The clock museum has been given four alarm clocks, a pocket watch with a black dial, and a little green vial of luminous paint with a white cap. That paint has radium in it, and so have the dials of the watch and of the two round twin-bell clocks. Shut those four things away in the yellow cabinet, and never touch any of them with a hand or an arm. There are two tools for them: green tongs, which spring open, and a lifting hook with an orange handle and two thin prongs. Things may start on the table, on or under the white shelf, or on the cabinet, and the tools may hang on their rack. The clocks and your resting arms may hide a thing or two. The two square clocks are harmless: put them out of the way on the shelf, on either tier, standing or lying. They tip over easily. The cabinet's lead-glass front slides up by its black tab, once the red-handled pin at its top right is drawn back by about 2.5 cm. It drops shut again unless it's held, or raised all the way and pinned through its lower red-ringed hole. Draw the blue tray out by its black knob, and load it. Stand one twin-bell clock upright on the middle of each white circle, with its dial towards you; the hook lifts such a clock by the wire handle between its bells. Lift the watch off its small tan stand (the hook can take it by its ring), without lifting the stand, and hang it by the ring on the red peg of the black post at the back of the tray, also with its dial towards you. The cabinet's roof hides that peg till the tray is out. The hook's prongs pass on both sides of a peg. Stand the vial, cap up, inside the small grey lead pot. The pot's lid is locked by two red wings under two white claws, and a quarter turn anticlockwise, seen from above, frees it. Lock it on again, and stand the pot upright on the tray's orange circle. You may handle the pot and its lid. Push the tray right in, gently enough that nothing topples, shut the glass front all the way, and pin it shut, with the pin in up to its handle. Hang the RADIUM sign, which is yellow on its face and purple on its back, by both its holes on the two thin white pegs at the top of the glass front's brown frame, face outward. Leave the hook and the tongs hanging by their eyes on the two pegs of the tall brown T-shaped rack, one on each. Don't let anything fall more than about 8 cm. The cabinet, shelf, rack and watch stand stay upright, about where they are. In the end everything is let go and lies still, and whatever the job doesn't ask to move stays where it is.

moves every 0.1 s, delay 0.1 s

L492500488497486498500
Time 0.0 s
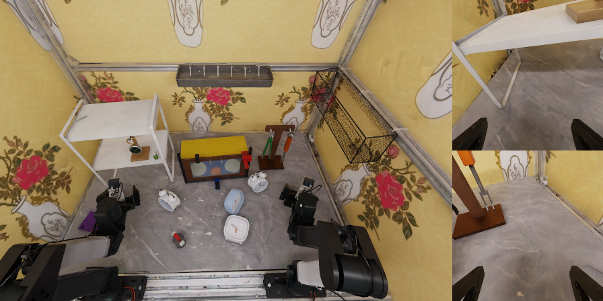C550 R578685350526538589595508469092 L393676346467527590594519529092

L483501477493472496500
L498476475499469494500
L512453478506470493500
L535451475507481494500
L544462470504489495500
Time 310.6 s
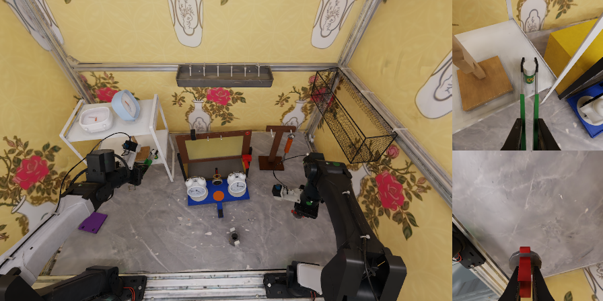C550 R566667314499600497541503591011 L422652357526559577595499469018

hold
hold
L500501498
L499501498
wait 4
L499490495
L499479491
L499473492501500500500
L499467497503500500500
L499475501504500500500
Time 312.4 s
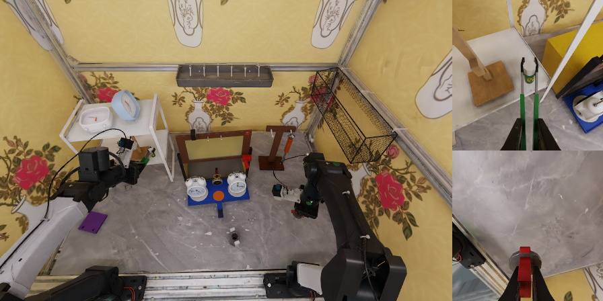C550 R566667314499600497541503591011 L422646354526558577595499469018

L500502504
L500500504
L500500504
L500500504
L500500504
L500500504
L500499504
L500497503
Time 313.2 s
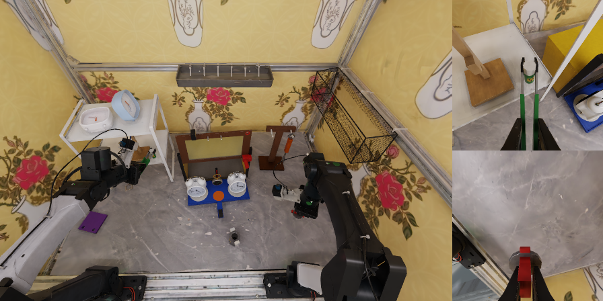C550 R566667314499600497541503591011 L422648355526560576595499469018

L500495502
L500494502
L500494502
L498495487501501499500
L496495472499503499500
L494493461501503499500
L493493457502502499500
L516507455500507500500
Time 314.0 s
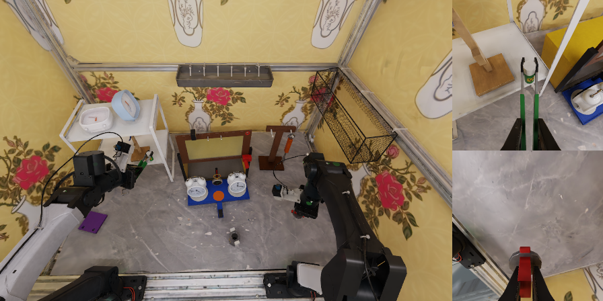C550 R566667314499600497541503591011 L420645348526558577595499468018

L538519454498511501500
L559523457500517500500
L564518463503518499500
L563513466505518497500
L563508468507517496500
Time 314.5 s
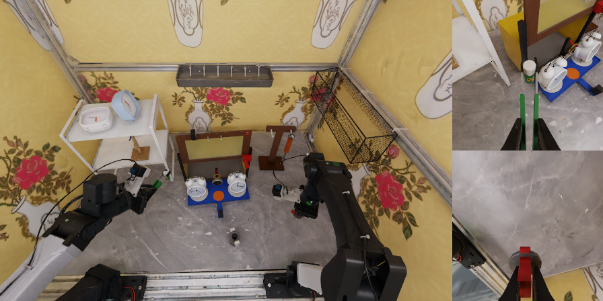C550 R566667314499600497541503591011 L440651330543558569584501446018

L567513467505518496500
L570518467503519497500
L571519466502519497500
L570516464503519496500
L570510464503519494500
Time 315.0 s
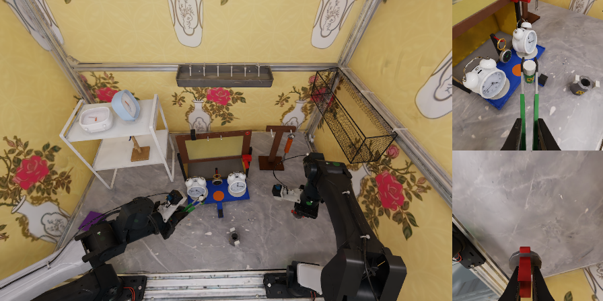C550 R566667314499600497541503591011 L469661311564557551560503420018

L570501465504518492500
L557509469502516494500
L544519471501515497500
L524518484500509497500
L510520492500504499500
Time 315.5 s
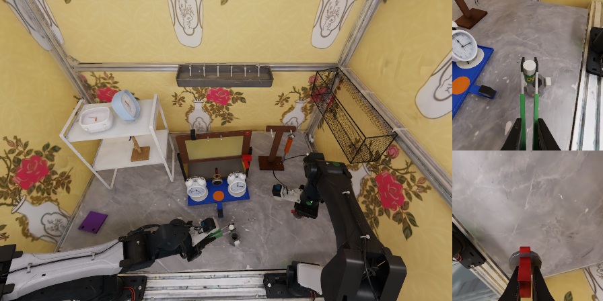C550 R566667314499600497541503591011 L491672295574560532537503407018

L502513496
L502504497
L502497500
L501495502500500497500
L500496501
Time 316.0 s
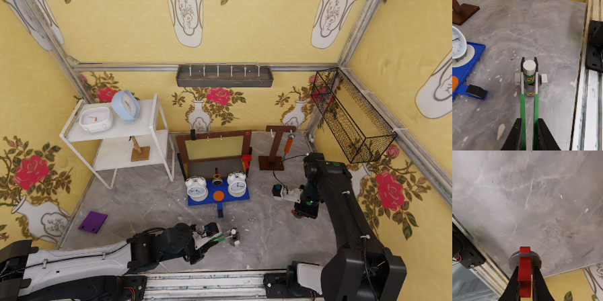C550 R566667314499600497541503591011 L492676294574560530535503406018

L500496500
L500496500
L500496501
L500496500
L500496500
L500496501
L500496501
L500496500
L500496501
L500496501
L500496500
L500496500
L503499501500499497500
L506501501499499496500
L507505500499500496500
L505509499
L501510498499500499500
L500508498
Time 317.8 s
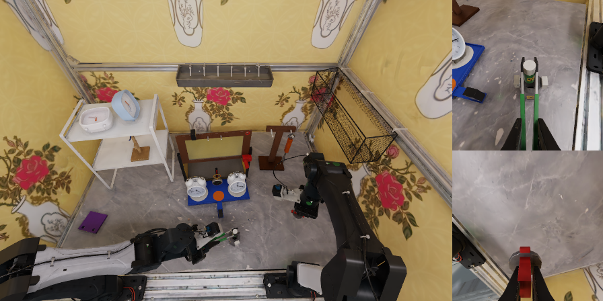C550 R566667314499600497541503591011 L494678295575559530535503407018

L500505498
L500504498
L500501499
L501499500500500500500
hold
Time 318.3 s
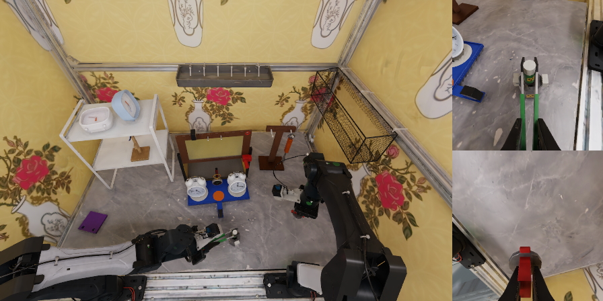C550 R566667314499600497541503591011 L493679294575559530535503406018

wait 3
L501501499498500499500
L502503499498500498500
L502504499498500498500
L501504499
L501504499
L500505499
L498507498
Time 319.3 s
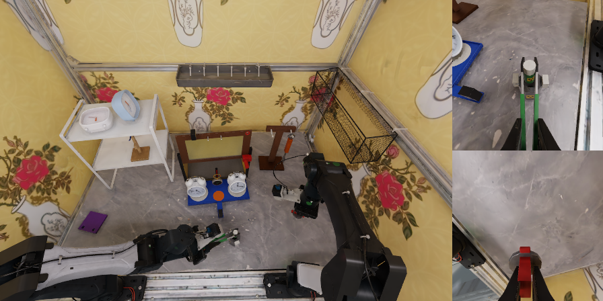C550 R566667314499600497541503591011 L494680295575559530536502407018

L497508497498500499500
L498506498
L499505498
L499502499
L499501500500500500500
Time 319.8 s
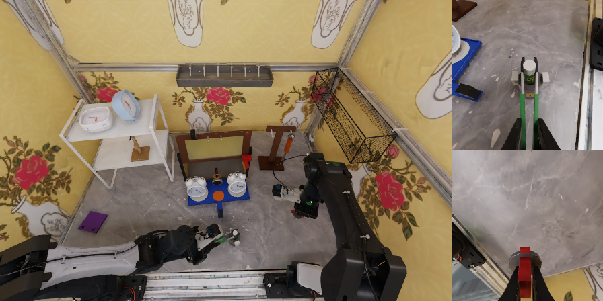C550 R566667314499600497541503591011 L494681295575559530536502407018

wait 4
L501500500501501496500
L503500501502501492500
L503501500502501490500
L505501499501501490500
L505498500502500489500
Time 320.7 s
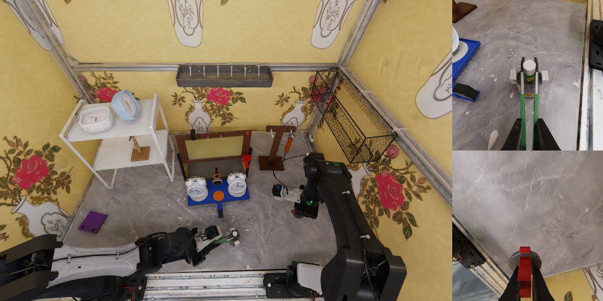C550 R566667314499600497541503591011 L494683294577556530535501406018

L506496501503500488500
L503499500503500488500
L502499501503500488500
L499505499502500492500
L497510498500500495500
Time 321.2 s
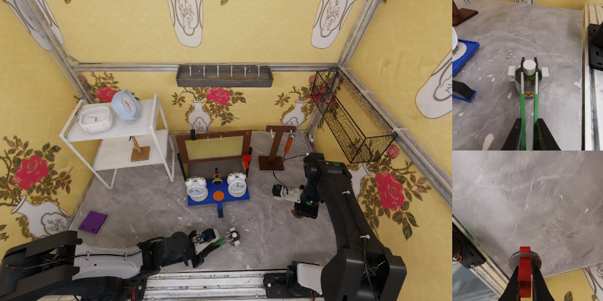C550 R566667314499600497541503591011 L494687294582549531535500406018

L498506498500500497500
L498504499
L499499500
L500498502501499499500
L500498502
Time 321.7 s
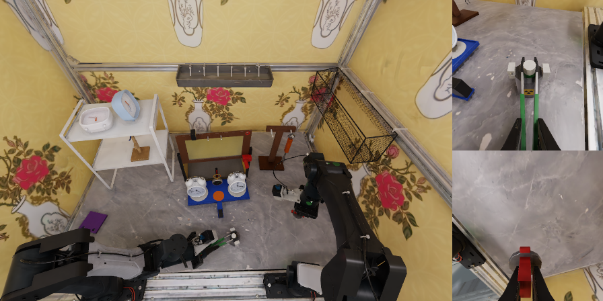C550 R566667314499600497541503591011 L493688294583547531535500406018

L500498501
L500498501
L500498501
L500499501
L500498501
L500498502
L500499501
L500498501
L500498501
L500499501
L500499501
L500498502
L500498502501500499514
L500499501
L500499501501500499496
L500499500501500500488
L499501500500500500493
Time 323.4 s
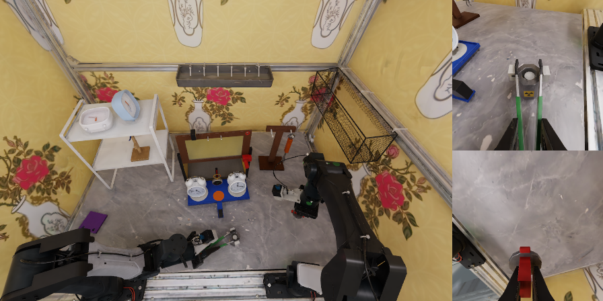C550 R566667314499600497541503591011 L494688294583546531535500406023

hold
hold
hold
hold
hold
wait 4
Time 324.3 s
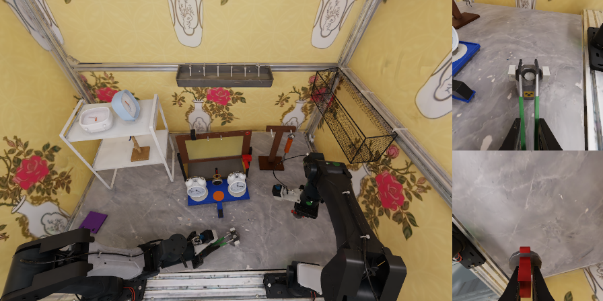C550 R566667314499600497541503591011 L494687294583545532535500406020

hold
hold
L493502498498500507500
L486502495496500514500
L481488492494503515500
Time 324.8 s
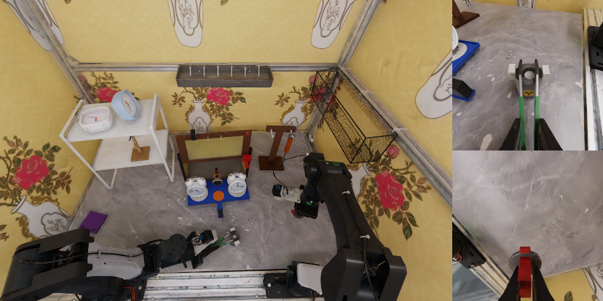C550 R566667314499600497541503591011 L493688294583547531535500406020

L479474491493507514500
L469470503494505512500
L458474513495503512500
L444508517493500517500
L438535515491499521500
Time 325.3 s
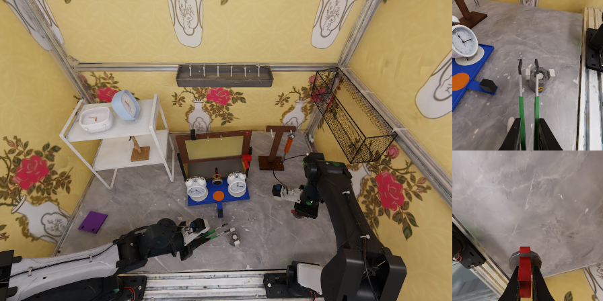C550 R566667314499600497541503591011 L483674298578554530536500407020

L442554509487498523500
L448561504485498522500
L471546500491500512500
L491529501498502503500
L501516498501504498500
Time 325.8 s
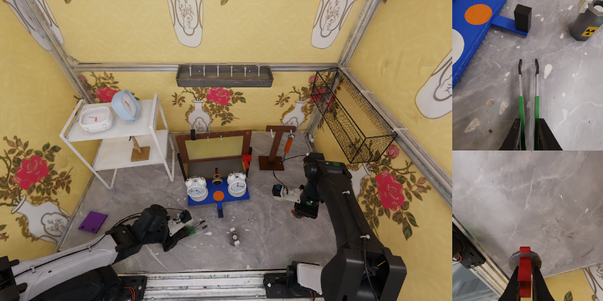C550 R566667314499600497541503591011 L463693305560575528544498410020

L504508500502503497500
L503503499501503498500
L501502498
L500501499499501501535
L499499500500500501535
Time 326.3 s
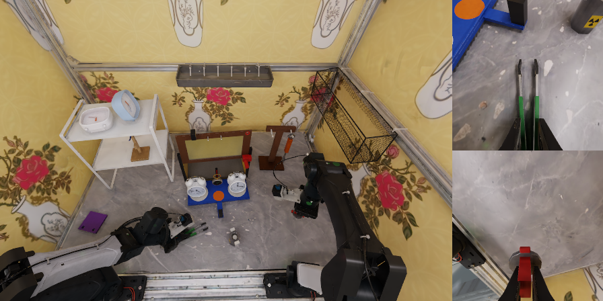C550 R566667314499600497541503591011 L464695305563573528542499409027

L499499500500499501519
hold
hold
L499498501
hold
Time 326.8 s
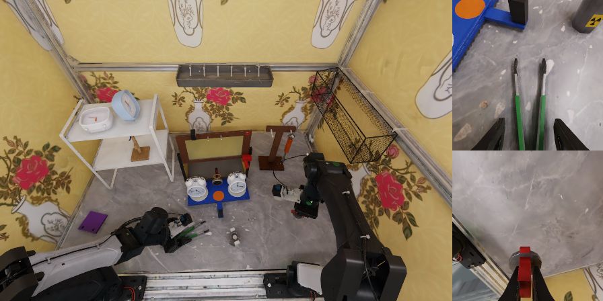C550 R566667314499600497541503591011 L464696306562573528542499409054

hold
hold
hold
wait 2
L500498500
L501498501
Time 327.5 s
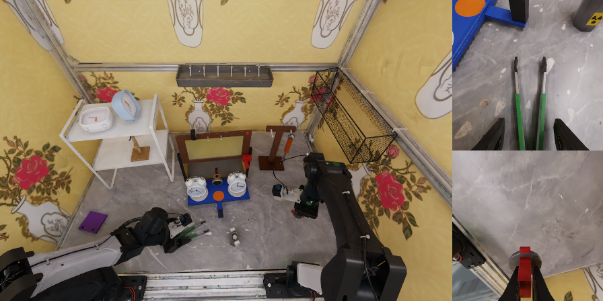C550 R566667314499600497541503591011 L464696306561574528542499409054

L501498501
L501498501
R489500498502498500490 L486496486494501504500
R478501497503496499490 L471493471487502508500
R456503492504488500490 L460476474489497506500
R441504490505483500490 L453467481492492503500
